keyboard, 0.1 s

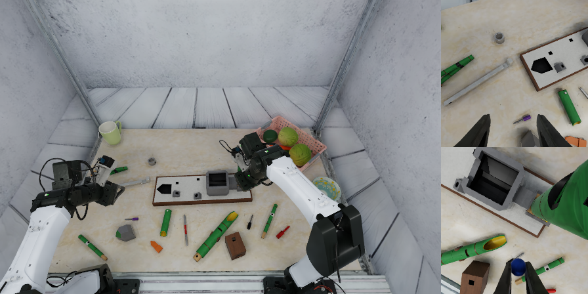R 84 711 434, -21 95 24, 86 6 51, 15. L -367 691 409, 24 74 62, 93 0 -37, 53. Camera 881, 0 76 65, 100 0 0

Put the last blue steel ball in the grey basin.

R> a14 r3 s2 q2 x15 L> x1
